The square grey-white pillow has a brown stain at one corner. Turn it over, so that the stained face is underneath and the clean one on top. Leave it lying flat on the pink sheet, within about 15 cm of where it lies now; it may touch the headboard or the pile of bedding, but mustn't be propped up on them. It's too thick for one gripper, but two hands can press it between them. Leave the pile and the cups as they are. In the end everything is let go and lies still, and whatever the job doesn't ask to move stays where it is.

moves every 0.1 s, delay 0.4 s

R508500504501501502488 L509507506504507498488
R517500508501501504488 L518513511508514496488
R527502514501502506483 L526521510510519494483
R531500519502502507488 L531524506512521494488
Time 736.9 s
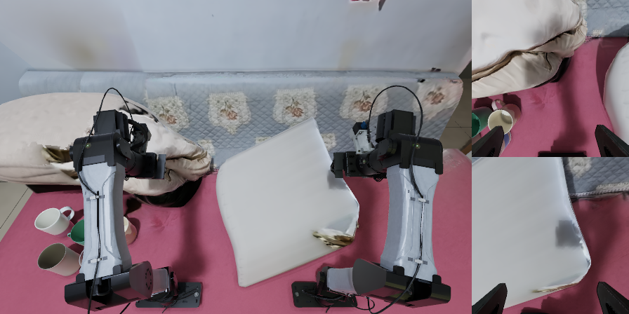C551 R584634345500587549600500498092 L437635345501589546600500498093

R527496518504500506494 L530520502511520494494
R526497518505499506488 L531521500510520494488
R528498519505499507488 L532523501512521494488
R526499518505499506495 L530521499510519494495
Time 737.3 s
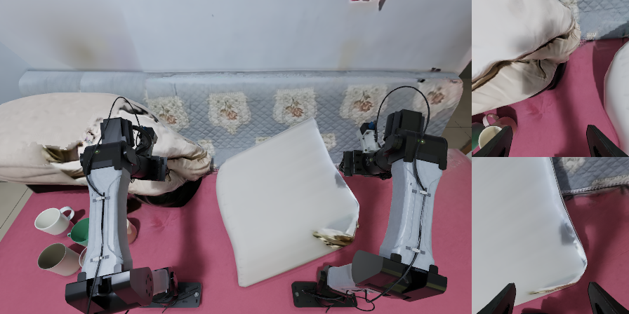C551 R593637348499589546600505492069 L440644350510585552599497487070

R526504519505498507488 L531521495510520494488
R526507519505497508488 L532520495512521494488
R524506518505497507494 L530518493511519494494
R522512518505496508488 L531518491511520494488
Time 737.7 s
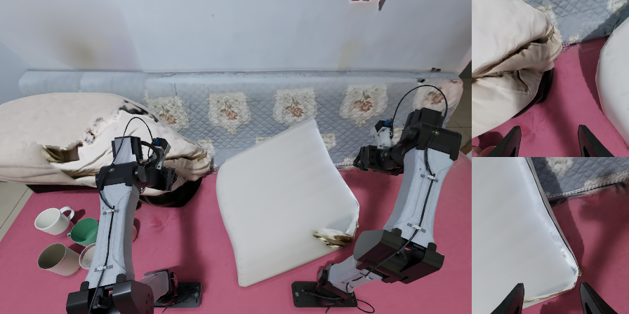C551 R603640353495589546598512487058 L447655351523579556595494470058

R521516518505495509488 L531519490512521494488
R519514517505496509495 L529517489511519494495
R516519516504495510488 L530518486511520494488
R512523515504495512488 L531518485512521494488
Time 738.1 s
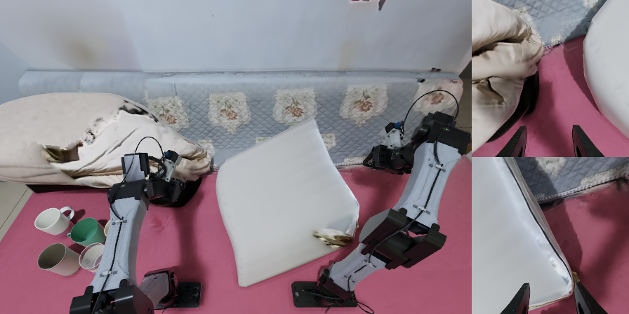C551 R612646356487589545597521486040 L454664351535572559589493455041

R510520513505495511494 L529516484511520494494
R507525511504495513488 L529517482512520494488
R503531510503495515488 L529517480513521493488
R501531508503495514495 L527515480511520494495
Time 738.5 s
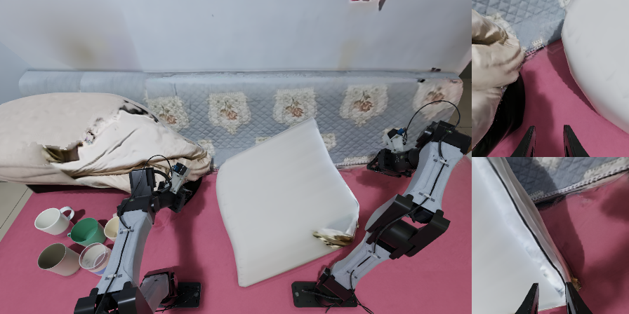C551 R617654359477588543594531487026 L460673348547566559581494442027

R499535506502496516488 L526516478511520494488
R497536505503496517488 L527517476513521493488
R497532505503497516500 L525517476511520493500
R495534505503498517500 L524518473510521493500
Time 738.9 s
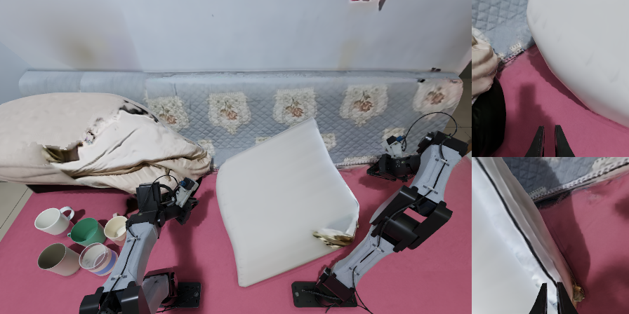C551 R620666361462584540588545489012 L467683342561557555569497428012

R494534504504498518500 L524519471511521493500
R494531504504499517500 L522518471511520493500
R495528504505500516500 L520514472511520493500
R495521504507501514500 L518508474511519493500
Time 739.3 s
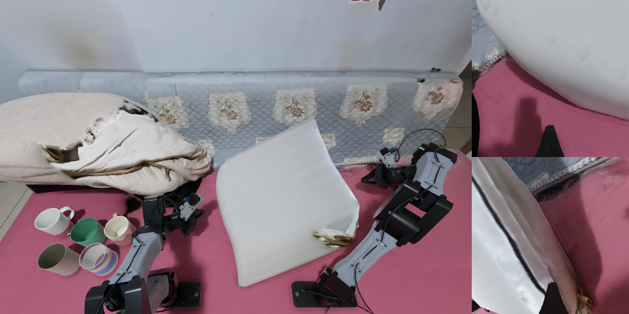C551 R619678361448577536580559489000 L473691336572549550556502417000

R496516504508501513500 L517504476511518494500
R497513504507501511500 L514500481511515494500
R498510505507501509500 L512497484511514494500
R498507505507502508500 L510495485509513495500
